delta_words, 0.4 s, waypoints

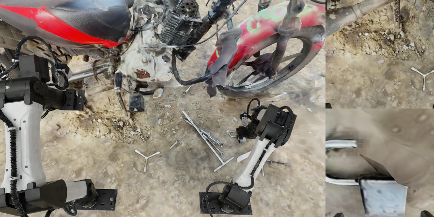R 495 1009 435, 0 100 -2, 100 1 8, 69. L -316 558 374, 4 88 48, 100 -2 -4, 94. Camera 1048, 2 85 53, 100 -2 0

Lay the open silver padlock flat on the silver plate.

R down 29 ccw 1 open 1 L right 0
